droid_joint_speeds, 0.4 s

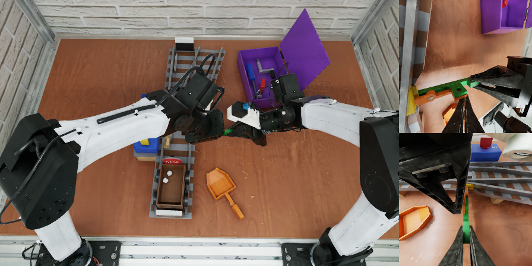R joints 15 106 58 -22 -53 -65, 321 -85 59, 1 82 -57, 100 -2 -1, 10. L joints -44 109 78 -29 14 -49, 305 -44 80, 16 -51 -84, -1 -86 52, 0. Camera -6 6 716, 44 0 -90, 1 -100 0

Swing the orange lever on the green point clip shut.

[0.00, 0.00, 0.00, 0.00, 0.00, 0.00, 1.00, 0.00, 0.00, 0.00, 0.00, 0.00, 0.00, 1.00]
